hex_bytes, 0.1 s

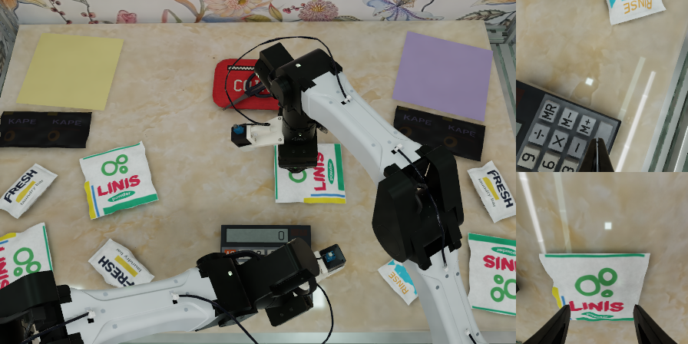R 64 795 410, 0 100 0, 1 0 100, 60. L 64 807 165, 48 86 20, 39 0 -92, 0. Camera 864, -1 91 42, 100 1 0

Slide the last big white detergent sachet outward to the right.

80180480680080080056E7F77FC8058117F9807FFF
